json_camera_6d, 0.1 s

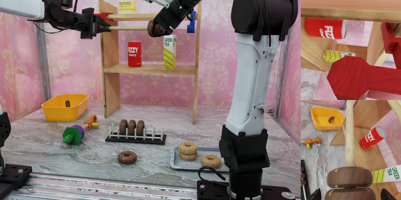R 30 -238 834, -53 33 78, 44 -68 59, 73. L -157 -263 935, 74 -1 67, 9 -99 -11, 13. Camera 358, 0 -97 -25
{"right": {"position": [0.030, -0.238, 0.834], "rotation": [-0.725, -0.656, -0.210, 0.442, -0.677, 0.588], "gripper": 0.073}, "left": {"position": [-0.157, -0.263, 0.935], "rotation": [-0.666, -0.139, 0.733, 0.087, -0.990, -0.108], "gripper": 0.013}}

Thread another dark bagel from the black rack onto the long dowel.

{"right": {"position": [0.049, -0.243, 0.801], "rotation": [-0.731, -0.649, -0.209, 0.431, -0.677, 0.597], "gripper": 0.074}, "left": {"position": [-0.157, -0.263, 0.935], "rotation": [-0.666, -0.138, 0.733, 0.088, -0.990, -0.107], "gripper": 0.000}}
